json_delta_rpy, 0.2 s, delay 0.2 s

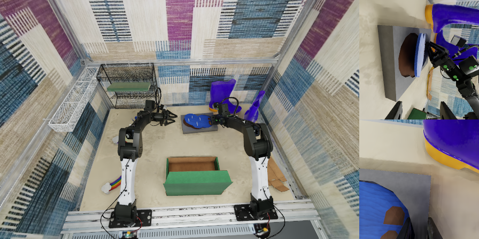R 584 -207 28, 67 12 -73, 17 -99 -1, 18. L 542 79 100, 15 -92 -36, 8 -36 93, 43. Camera -104 67 878, 63 -2 -77, -4 -100 -1

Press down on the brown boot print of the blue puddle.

{"right": {"position": {"x": -0.1, "y": -0.5, "z": 0.0}, "grip": 0.03}, "left": {"position": {"x": -0.5, "y": -4.8, "z": -3.8}, "rotation": {"roll": 0.0, "pitch": 0.2, "yaw": 0.0}, "grip": 0.48}}
